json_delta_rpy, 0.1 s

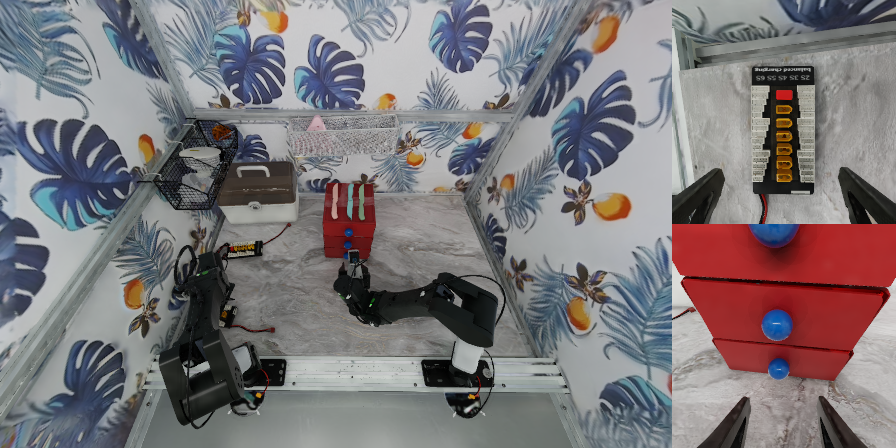R 314 2 95, 95 6 -31, 7 -100 2, 50. L 167 444 75, 4 41 -91, 99 -13 -2, 91. Camera -127 56 862, 63 0 -77, 0 -100 0

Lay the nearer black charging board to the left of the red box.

{"right": {"grip": 0.54}, "left": {"position": {"x": 0.6, "y": 4.2, "z": -10.6}, "rotation": {"roll": 0.1, "pitch": -0.2, "yaw": 0.4}, "grip": 1.00}}
